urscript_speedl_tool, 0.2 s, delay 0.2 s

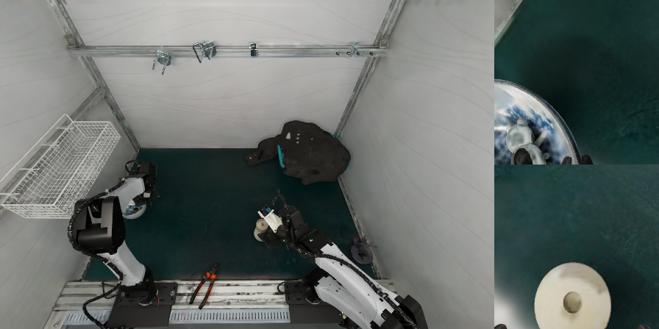R 82 769 331, -49 73 48, 70 0 72, 79. L -468 810 486, -47 85 22, 73 24 65, 8. Camera 883, 0 76 65, 100 0 0

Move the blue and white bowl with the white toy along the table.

speedl(in_tool([0.002, 0.000, 0.029, 0.00, 0.00, 0.00]), a=5) # right
rq_move(37) # right
speedl(in_tool([0.102, 0.089, 0.025, -0.22, 0.09, 0.39]), a=5) # left
rq_move(255) # left
